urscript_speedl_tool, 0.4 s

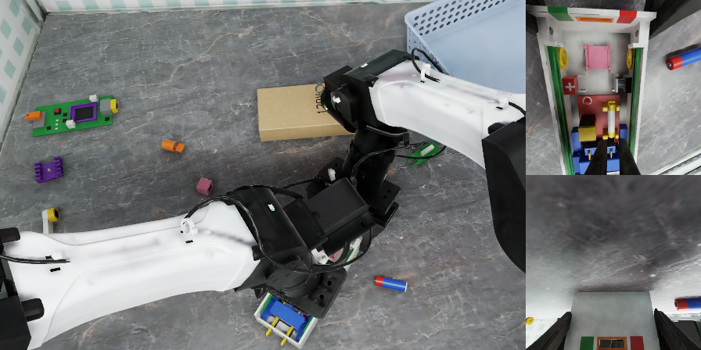R 51 681 271, -29 85 -45, 84 0 -54, 72. L 3 657 179, 17 98 6, 83 -11 -54, 11. Camera 713, -8 88 47, 100 9 0

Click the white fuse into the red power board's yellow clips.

speedl(in_tool([-0.004, -0.001, -0.001, 0.00, -0.02, 0.02]), a=5) # right
rq_move(13) # right
speedl(in_tool([0.006, -0.056, -0.056, 0.03, 0.02, -0.17]), a=5) # left
rq_move(224) # left
